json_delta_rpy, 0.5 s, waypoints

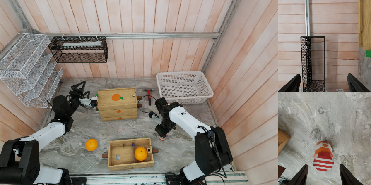R 244 -213 77, 2 1 -100, 71 -71 1, 57. L 437 226 251, 93 -36 -1, 0 1 -100, 77. Camera -119 -62 882, 63 -1 -77, -2 -100 0

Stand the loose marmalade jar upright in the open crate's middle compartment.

{"right": {"position": {"x": -2.0, "y": -2.0, "z": -24.0}, "rotation": {"roll": -0.8, "pitch": 1.2, "yaw": 0.0}}, "left": {"position": {"x": -0.2, "y": -0.5, "z": 0.4}, "rotation": {"roll": -0.1, "pitch": -0.4, "yaw": -0.2}, "grip": 0.83}}
